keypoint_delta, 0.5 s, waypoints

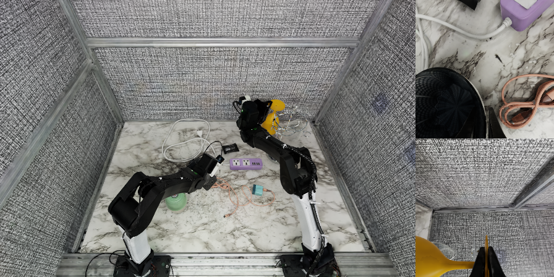R 280 627 726, 73 -3 68, 0 -100 -3, 4. L -5 844 477, 19 81 55, 72 27 -64, 13. Camera 893, 0 77 64, 100 0 0

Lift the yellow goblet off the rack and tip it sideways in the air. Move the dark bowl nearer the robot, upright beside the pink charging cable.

R500500499500495500500504500 L499501499490497509509504492
